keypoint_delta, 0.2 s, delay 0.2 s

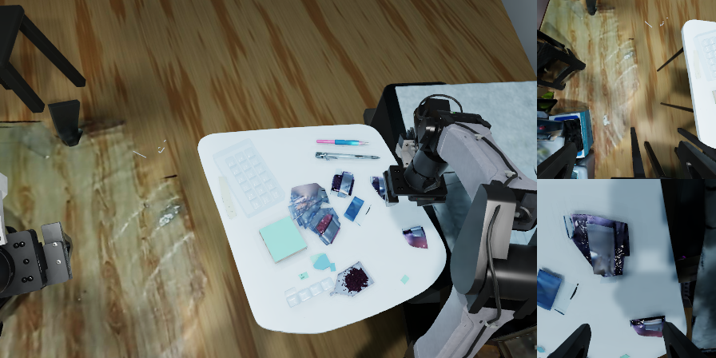R 286 760 332, -1 100 -6, 100 1 0, 64. L -308 492 142, -12 88 47, 97 0 23, 92. Camera 816, 0 89 45, 100 0 0

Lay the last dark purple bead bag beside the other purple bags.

R532499439497501495503501528 L500500500500500500500500500
